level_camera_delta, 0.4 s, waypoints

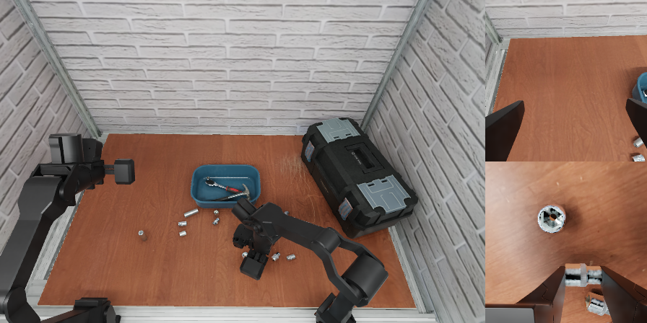R 68 854 314, 1 100 -1, 43 0 90, 24. L -360 601 467, 1 64 77, 100 0 -1, 86. Camera 883, 1 78 63, 100 -1 0

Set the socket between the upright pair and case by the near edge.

R499514501500500500515 L500500500500500500500
